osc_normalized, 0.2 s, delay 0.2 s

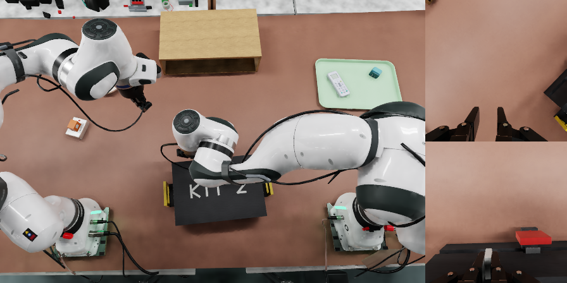R 209 79 111, 2 -1 -100, 8 -100 1, 11. L 346 254 271, -1 1 -100, -70 -71 0, 26. Camera -57 17 1048, 33 0 -94, -2 -100 0

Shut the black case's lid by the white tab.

[-0.005, -0.001, -0.008, -0.004, 0.004, -0.001, 0.08, 0.000, 0.000, 0.000, 0.000, 0.000, 0.000, 0.44]
